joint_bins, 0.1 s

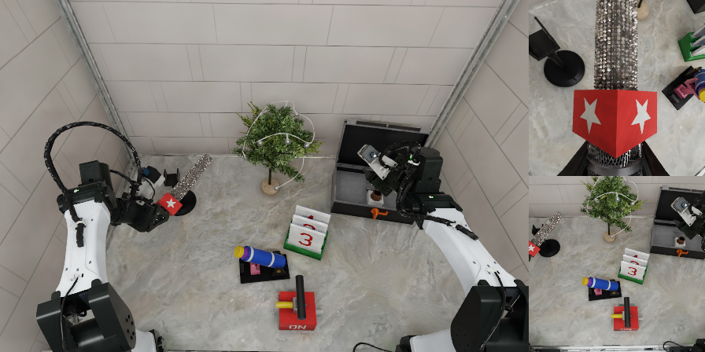R joints 1 83 67 -8 -16 -47, 456 -254 289, 87 28 -40, -48 64 -60, 55. L joints 21 82 77 -63 34 44, 321 325 228, 46 -42 -78, -53 -84 13, 44. Camera -129 54 922, 65 -1 -76, 0 -100 1

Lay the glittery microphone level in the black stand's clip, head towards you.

121 142 145 122 130 144 149 120 133 133 135 112 101 81
